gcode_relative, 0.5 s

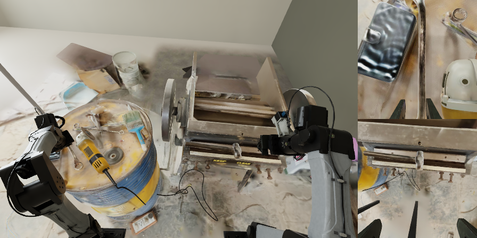R 274 -351 298, 46 2 -89, 2 -100 -1, 92. L 373 563 103, 35 37 -86, 69 -72 -3, 26. Camera -60 4 838, 64 -1 -77, 2 -100 3

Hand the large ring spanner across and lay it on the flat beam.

T2 G91 G1 X1.7 Y1.0 Z-4.1 A0.1 B-0.2 C-0.1 S26.2
